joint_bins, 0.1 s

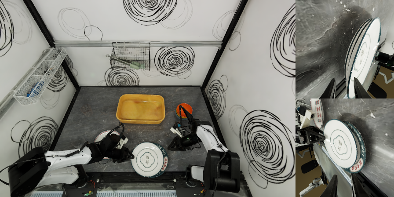R joints -7 73 42 -76 -47 -24, 142 -196 116, -13 74 -66, 14 -64 -76, 26. L joints -53 70 20 0 27 -62, 111 40 48, -1 -73 -68, 2 -68 73, 29. Camera -133 -57 883, 65 -1 -76, -1 -100 1

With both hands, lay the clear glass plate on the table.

128 128 128 128 128 128 72 128 128 128 130 129 128 0
